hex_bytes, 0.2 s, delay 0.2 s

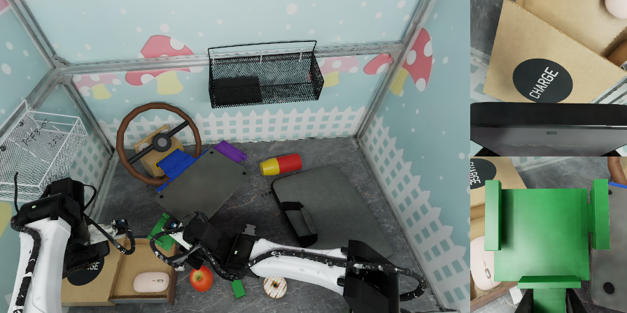R -172 695 270, -70 60 39, 44 -7 90, 22. L -425 662 231, -29 96 -2, 47 12 -87, 71. Camera 861, -3 77 64, 100 3 0

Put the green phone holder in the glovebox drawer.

8EB82F95890C79C731FFF7BE89083B7D87EC7F5AA2
